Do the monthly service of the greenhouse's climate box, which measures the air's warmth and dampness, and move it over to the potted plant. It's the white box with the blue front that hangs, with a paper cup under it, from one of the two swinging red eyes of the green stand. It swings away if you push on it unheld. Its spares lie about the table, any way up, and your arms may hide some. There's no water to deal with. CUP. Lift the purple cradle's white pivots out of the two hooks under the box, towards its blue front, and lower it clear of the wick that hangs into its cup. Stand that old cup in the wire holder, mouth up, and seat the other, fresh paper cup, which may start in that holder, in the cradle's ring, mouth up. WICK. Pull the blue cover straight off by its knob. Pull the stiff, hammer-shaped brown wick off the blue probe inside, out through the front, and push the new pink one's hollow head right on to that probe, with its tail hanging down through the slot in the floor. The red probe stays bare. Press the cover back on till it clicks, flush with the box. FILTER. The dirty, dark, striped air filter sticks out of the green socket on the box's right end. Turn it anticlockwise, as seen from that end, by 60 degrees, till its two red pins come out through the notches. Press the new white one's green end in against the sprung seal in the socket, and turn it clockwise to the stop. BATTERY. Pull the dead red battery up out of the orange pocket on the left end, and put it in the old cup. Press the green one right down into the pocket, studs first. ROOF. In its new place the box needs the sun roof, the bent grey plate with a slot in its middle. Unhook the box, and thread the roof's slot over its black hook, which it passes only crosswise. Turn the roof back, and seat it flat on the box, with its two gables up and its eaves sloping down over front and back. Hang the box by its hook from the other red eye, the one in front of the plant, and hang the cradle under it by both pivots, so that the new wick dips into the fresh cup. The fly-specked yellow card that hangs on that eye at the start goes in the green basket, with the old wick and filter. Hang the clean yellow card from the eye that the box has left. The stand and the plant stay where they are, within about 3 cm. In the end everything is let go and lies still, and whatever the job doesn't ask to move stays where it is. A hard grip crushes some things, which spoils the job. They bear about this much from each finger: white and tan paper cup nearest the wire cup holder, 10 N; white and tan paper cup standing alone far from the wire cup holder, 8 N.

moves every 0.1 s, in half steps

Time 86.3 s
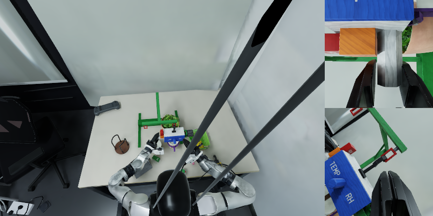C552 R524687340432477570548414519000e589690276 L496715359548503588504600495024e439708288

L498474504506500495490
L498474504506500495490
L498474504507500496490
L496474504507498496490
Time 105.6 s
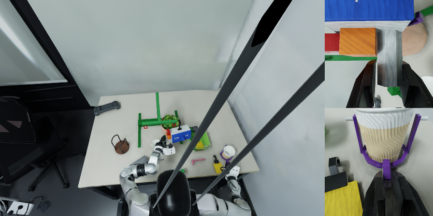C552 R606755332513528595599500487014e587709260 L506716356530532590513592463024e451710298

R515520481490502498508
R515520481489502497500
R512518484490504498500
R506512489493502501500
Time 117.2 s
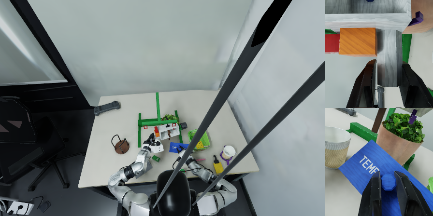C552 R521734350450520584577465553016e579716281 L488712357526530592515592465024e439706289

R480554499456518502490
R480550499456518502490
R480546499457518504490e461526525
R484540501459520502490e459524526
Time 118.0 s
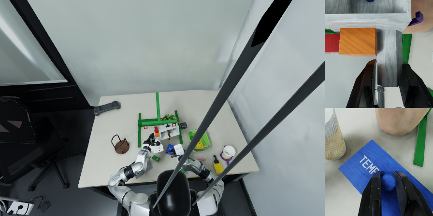C552 R518747350469558575590493542016e567721291 L488712357526530592515592465024e439706289

R492528491458516498490
R493528493472510499490
R493526495486502499490
R496520498
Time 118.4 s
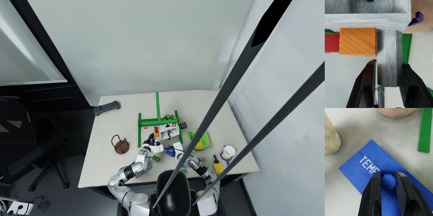C552 R518751350475569567593499536016e564722294 L488712357526530592515592465024e439706289

R492520497
R492520497
R490520498
R490516498
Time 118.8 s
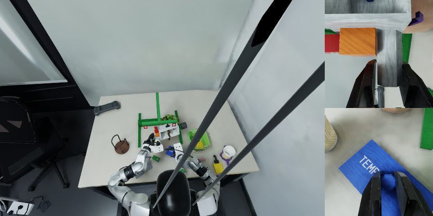C552 R518754349475569567593499536016e564722293 L488712357526530592515592465024e439706289

R489512497
R489506497
R489504497500496500514
R489504497499496499512
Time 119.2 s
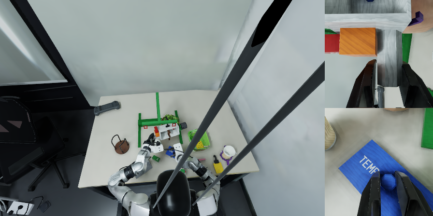C552 R518755350475569568593499536021e564722293 L488712357526530592515592465024e439706289

R489504497499496499510
R489502497
R492502497
R494502497
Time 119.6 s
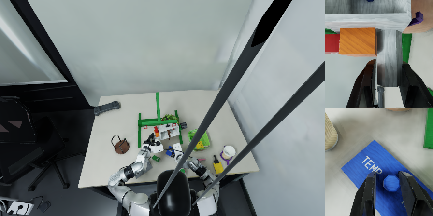C552 R517755350474569567593499537027e563723293 L488712357526530592515592465024e439706289

R497502497
R497502497
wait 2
R505480479
R512458460501502501500
R510458467
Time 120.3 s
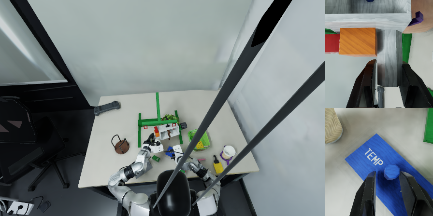C552 R518753345474570566592498538027e565723291 L488712357526530592515592465024e439706289

R504448483508508515500
R501444489509512522500
R499438496508518530500
R498436507510520534500
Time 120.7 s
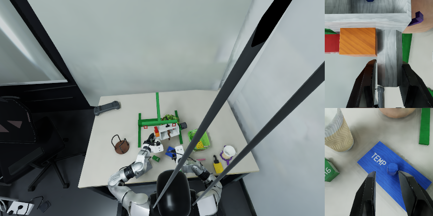C552 R517744343470565570594508533027e566724289 L488712357526530592515592465024e439706289

R498438518509522537500
R496438522509522540500
R496436525511522542500
R499436525511522542500
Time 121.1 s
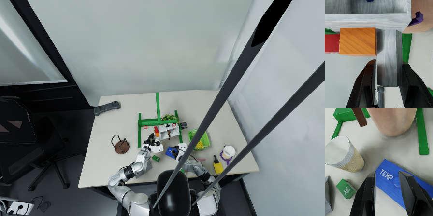C552 R516735346466554577593527523027e564726288 L488712357526530592515592465024e439706289

R499434523509524540500
R500436518508524541500
R502442517508522539500 L510522493
R506450516507520534500 L518540487
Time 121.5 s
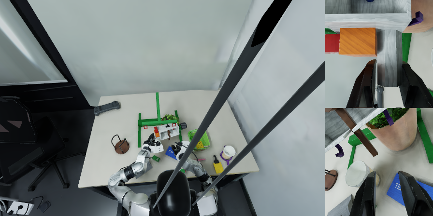C552 R515725349464542583587548514027e561728287 L488714357525531592516592465024e440707289

R508460515506516527500 L523548484
R508474509503512516500 L520526487
R505480509504510513500e483508499 L518520490
R504482510502508511500e482508498 L518518490
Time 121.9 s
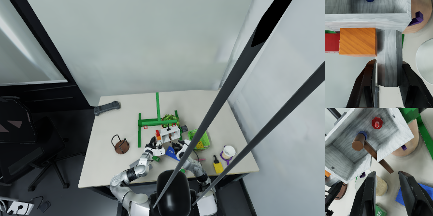C552 R514721350464537586582557510027e559729287 L490720355525531592516592465024e441710288

R505482512504508513500 L520522490500504500490
R507488510501508510500 L518518490
R504488510501506510500 L515516492
R505488509501506510500 L515516492
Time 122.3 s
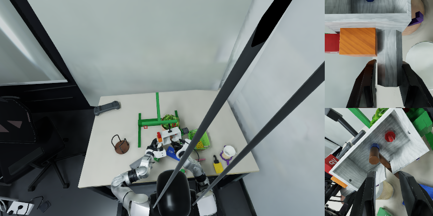C552 R514719352464534587578562508027e556730287 L492723354525531592516592464024e442712288

R505488509502506509500 L513514494
R502486509502506509500 L513514494
R504490507501506507500 L512512495
R503492506 L510506496
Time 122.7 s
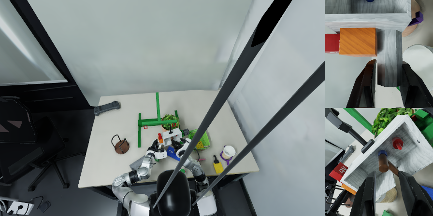C552 R514718353464532588576565507027e555730287 L493725353525531592516592464024e443714287

R504496504 L506502497
R504498502 L506500497
R504498502 L506500497
R504496502 L506500497
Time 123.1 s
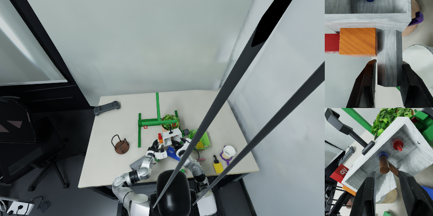C552 R514718353465532588575565506027e555730287 L493725353525531592516592465024e443714287

R503498500 L506500497
L504500499
hold
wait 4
R494504511
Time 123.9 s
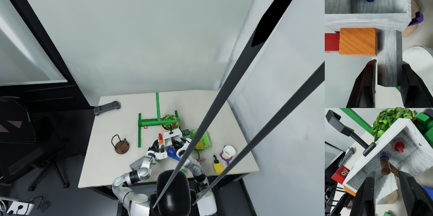C552 R515717353465532588575566506027e555730287 L494725353526531592515592465024e443714287

R489508518500502500500
R485512522
R487512515
R488508514
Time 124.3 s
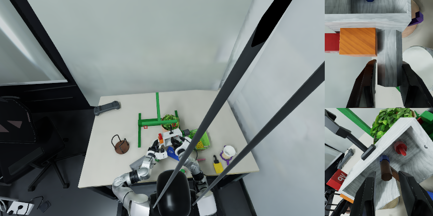C552 R513719356467532589575565505027e553730288 L494725353526531592515592465024e443714287

R488506514
R489506515
R489508515
R491506511
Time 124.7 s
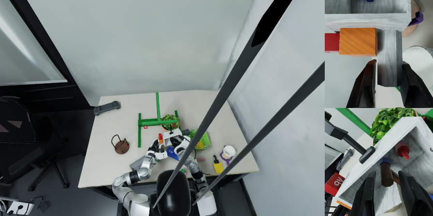C552 R512720358467532589576565505027e552729289 L494725353526531592515592465024e443714287

R493504507
R494500503
R494500503
R493498501
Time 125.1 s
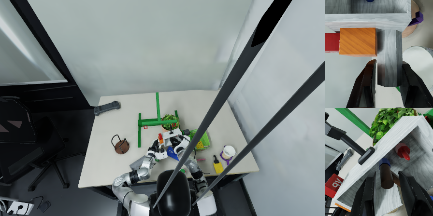C552 R512720359467532589576565505027e552729290 L494725353526531592515592465024e443714287

R494500500500500500473
R497500500500500500473
R497500500500500500486
R497500500500500500487
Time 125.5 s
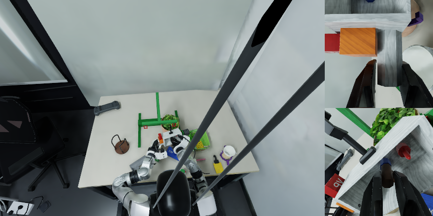C552 R512720359467532589575565505014e552729290 L494725353525531592515592465024e443714287

R500500500500500500487
R500500500500500500487
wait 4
R502496490
R507492481
R512488468
R509486462
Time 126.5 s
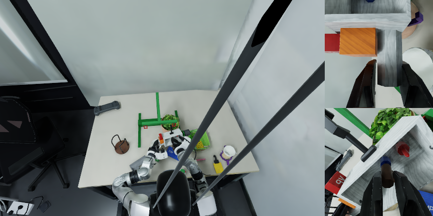C552 R513719356468532589576565503014e552730289 L494725353527531591515592465024e443714287

R506488471 L496500501
R505488476
R507490478
R507492478
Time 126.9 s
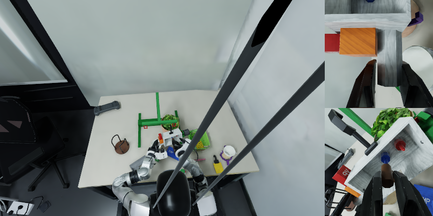C552 R514717352468532589576565504014e553730287 L494725353526531592515592465024e443714287

R507494481
R508494482
R511496482
R511496482
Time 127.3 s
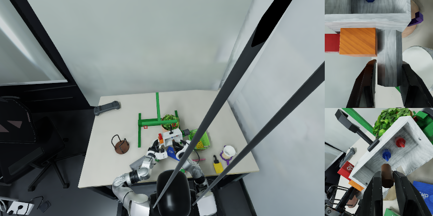C552 R515716349467531589575566505014e554731286 L494725353526531591515592465024e443714287

R508498488
R506500495
R507502499
R507502499
